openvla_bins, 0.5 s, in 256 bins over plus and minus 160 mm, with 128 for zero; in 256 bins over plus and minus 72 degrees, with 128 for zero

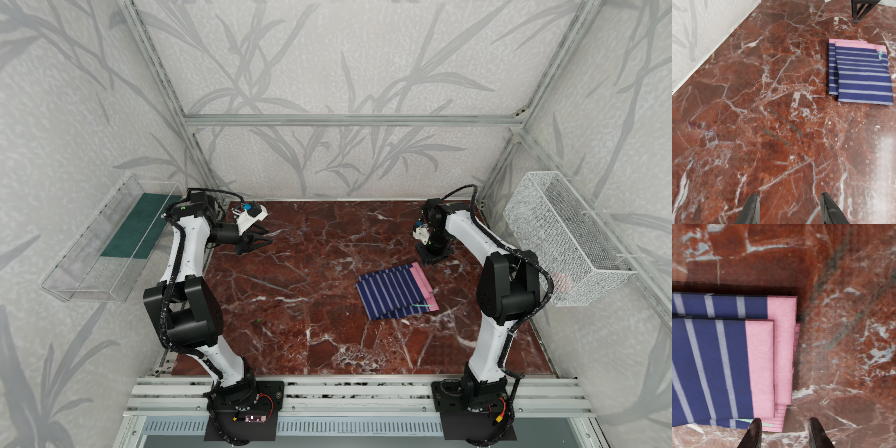R 306 132 914, 2 65 76, 95 -24 18, 26. L -203 37 810, 78 10 62, 40 69 -60, 35. Camera 887, -1 -63 -77

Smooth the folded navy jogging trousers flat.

126 128 128 128 128 128 75 128 128 128 128 128 128 99
